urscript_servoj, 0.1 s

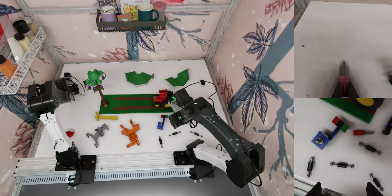R joints 26 54 45 -66 1 1, 163 -225 132, 23 11 -97, 42 -91 -1, 63. L joints 16 124 59 30 8 6, 510 424 15, 82 9 -57, 10 -100 -1, 12. Camera -193 -48 893, 55 -3 -83, -4 -100 0
servoj([0.4576, 0.9512, 0.7932, -1.1519, 0.0113, 0.0212]) # right
rq_move(86) # right
servoj([0.2747, 2.1642, 1.0354, 0.5180, 0.1470, 0.1092]) # left
rq_move(223) # left

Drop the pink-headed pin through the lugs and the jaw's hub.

servoj([0.2776, 2.1555, 1.0342, 0.5036, 0.1528, 0.1061]) # left
rq_move(249) # left
